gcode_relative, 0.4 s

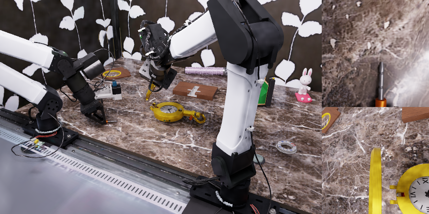R 247 44 155, 63 47 -62, 19 -87 -46, 11. L 137 199 18, 29 -29 -91, -73 -68 -1, 24. Camera -500 -400 527, 76 44 -48, 49 -87 -1

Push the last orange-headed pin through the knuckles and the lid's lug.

T1 G91 G1 X0.0 Y0.0 Z0.0 A0.0 B0.0 C0.0 S0.0
T2 G91 G1 X0.9 Y0.4 Z-0.1 A0.2 B-0.2 C0.1 S0.0
